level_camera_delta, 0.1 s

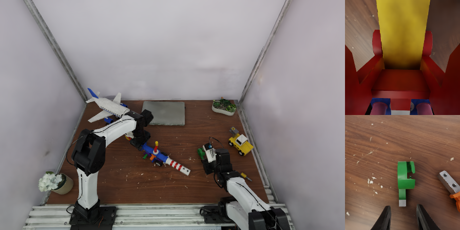R 189 851 375, -26 71 65, 93 0 37, 37. L -167 835 453, 0 100 0, 53 0 85, 52. Camera 896, 0 78 63, 100 -1 0

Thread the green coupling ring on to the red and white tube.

R498502507502501500499 L500500500500500500486
